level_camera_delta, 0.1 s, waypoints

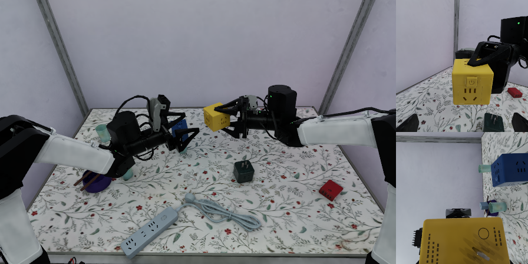R 58 422 557, -95 13 29, 12 99 -5, 60. L -36 421 529, 88 -7 46, 46 -9 -88, 93. Camera 650, -1 65 76, 100 2 0

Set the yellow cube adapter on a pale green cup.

R489491505501502503484 L500500500500501500501
